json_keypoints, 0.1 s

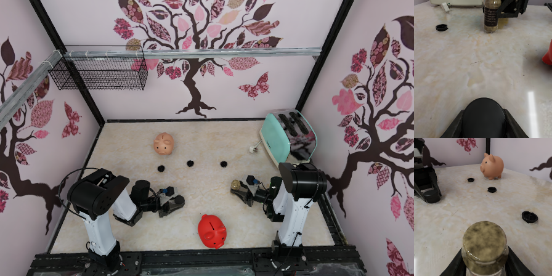R 280 -174 53, 47 86 -21, 88 -48 2, 43. L 233 79 19, 24 -88 -41, -96 -27 0, 43. Camera -141 -33 889, 65 -2 -76, -2 -100 0
{"right": {"points": [222.8, -276.5, 77.5, 252.0, -158.7, 51.9, 307.3, -188.9, 53.5]}, "left": {"points": [204.1, 183.9, 69.1, 203.0, 70.2, 19.3, 263.9, 87.1, 19.5]}}

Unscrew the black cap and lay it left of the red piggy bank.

{"right": {"points": [219.6, -276.7, 76.1, 239.0, -154.5, 50.8, 308.9, -191.1, 50.5]}, "left": {"points": [202.2, 185.0, 68.8, 192.4, 69.5, 18.4, 268.8, 90.7, 17.3]}}
